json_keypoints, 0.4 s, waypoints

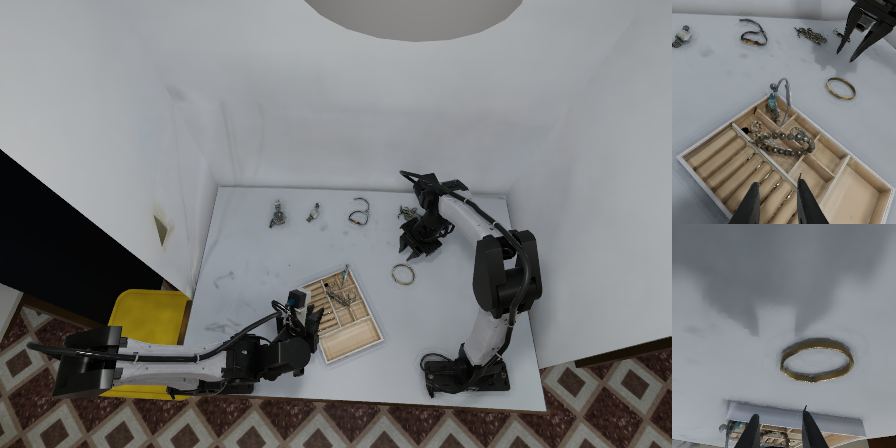R 303 -184 67, -19 31 -93, -79 -61 -5, 24. L 139 55 112, 74 -50 -45, -44 -87 24, 21. Camera -92 3 980, 47 0 -88, -1 -100 -1
{"right": {"points": [325.1, -221.8, 179.3, 320.0, -171.0, 68.5, 285.5, -197.8, 66.4]}, "left": {"points": [50.3, 114.7, 166.1, 130.0, 37.1, 116.6, 147.9, 72.7, 106.7]}}

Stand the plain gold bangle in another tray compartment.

{"right": {"points": [324.4, -212.9, 156.9, 314.3, -160.0, 47.6, 279.5, -184.7, 47.2]}, "left": {"points": [49.5, 114.0, 165.8, 130.6, 37.6, 116.7, 148.0, 73.1, 107.1]}}
